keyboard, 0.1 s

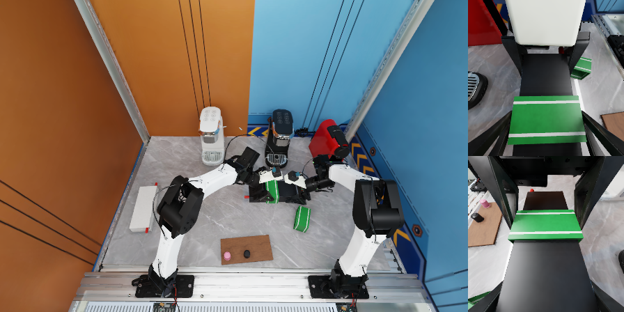R 224 789 459, -81 59 2, 2 -1 100, 81. L 151 765 461, 74 67 -3, -4 0 -100, 94. Camera 877, 0 76 64, 100 0 0

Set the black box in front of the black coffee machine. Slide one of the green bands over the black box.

R> x42 L> a10 r7 s1
